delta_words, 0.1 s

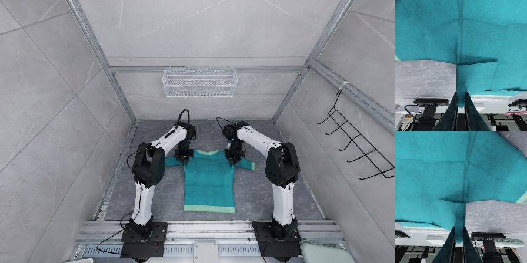R 200 715 354, 0 95 -31, 100 1 3, 11. L -71 716 354, 0 95 -31, 100 0 2, 11. Camera 799, 0 77 64, 100 0 0

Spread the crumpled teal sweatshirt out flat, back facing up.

R right 4 up 3 away 7 tipaway 1 close 11 L left 4 up 2 away 7 tipaway 1 close 11
